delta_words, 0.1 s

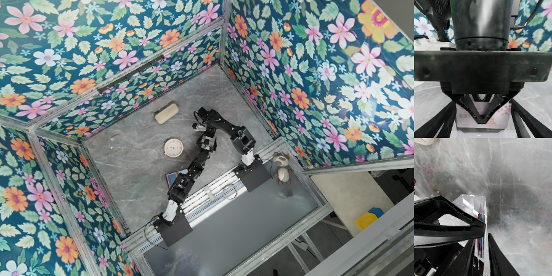R 11 1321 301, -10 94 -31, 27 33 91, 23. L 12 1309 293, 28 15 95, 96 1 -29, 85. Camera 1388, 0 98 21, 100 0 0

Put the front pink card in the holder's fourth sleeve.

R right 1 up 12 away 4 tipaway 0 L up 4 away 1 tipaway 0 close 4
